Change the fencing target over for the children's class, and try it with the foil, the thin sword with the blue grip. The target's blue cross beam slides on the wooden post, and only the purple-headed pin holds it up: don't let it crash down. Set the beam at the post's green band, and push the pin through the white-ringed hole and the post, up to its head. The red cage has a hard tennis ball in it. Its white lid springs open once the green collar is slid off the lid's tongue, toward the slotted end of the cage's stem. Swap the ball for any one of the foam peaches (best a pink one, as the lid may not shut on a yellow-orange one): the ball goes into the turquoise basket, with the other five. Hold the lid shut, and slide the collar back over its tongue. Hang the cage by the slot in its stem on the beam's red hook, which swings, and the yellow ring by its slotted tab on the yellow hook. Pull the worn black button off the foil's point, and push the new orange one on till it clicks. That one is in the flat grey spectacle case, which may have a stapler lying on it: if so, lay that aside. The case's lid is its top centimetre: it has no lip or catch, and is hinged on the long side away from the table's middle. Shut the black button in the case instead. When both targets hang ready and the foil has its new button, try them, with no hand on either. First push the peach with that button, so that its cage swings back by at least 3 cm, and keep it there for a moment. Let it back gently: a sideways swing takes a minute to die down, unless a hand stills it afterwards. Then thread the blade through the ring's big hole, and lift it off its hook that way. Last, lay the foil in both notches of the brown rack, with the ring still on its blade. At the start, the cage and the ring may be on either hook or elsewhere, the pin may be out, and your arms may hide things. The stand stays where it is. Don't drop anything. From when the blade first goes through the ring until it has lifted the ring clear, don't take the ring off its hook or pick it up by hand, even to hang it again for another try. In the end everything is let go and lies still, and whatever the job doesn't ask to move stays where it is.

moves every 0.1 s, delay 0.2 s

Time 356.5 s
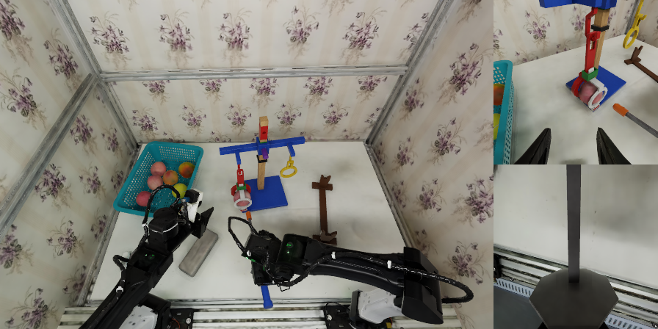C551 R514704298475597502596525515020 L469681349547535581587499451045

R583490516512494497490
R573490523512495499490
R563491526511495500490
R539493531509496500490
R520495532506496500490
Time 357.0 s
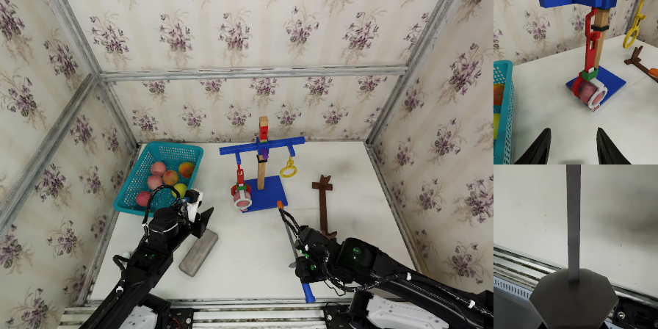C551 R544698303470594516594527519020 L469681349547535581587499451045

R502497527503495500490
R494496526501497500490
R489492528503497502490
R488489530504498503490
R489487530504500504490
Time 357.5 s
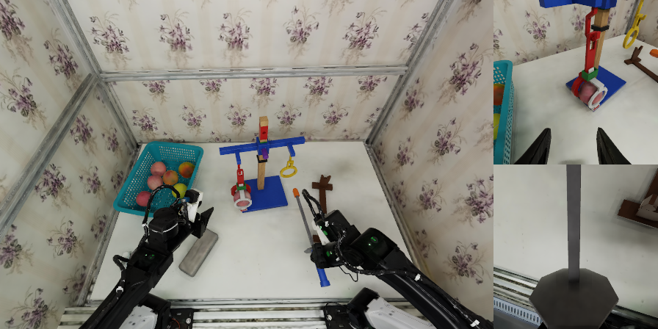C551 R554698313473594520596523518020 L469681349547535581587499451045

R491488529503501503490
R491490522502500503490
R492491516502500503490
R493492510503499503490
R493492509502500503490
